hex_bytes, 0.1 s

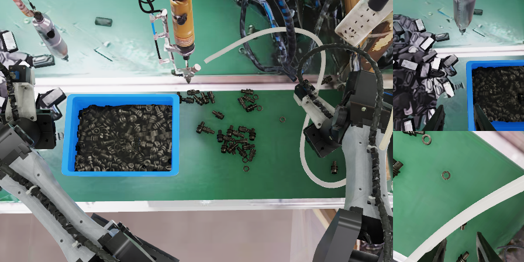R 256 1013 290, -14 97 21, 83 0 56, 38. L -297 886 287, 0 82 58, 100 0 1, 38. Camera 1070, 0 96 28, 100 0 0

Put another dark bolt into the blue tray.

7FB7FE80B800800800987800800800800800800965
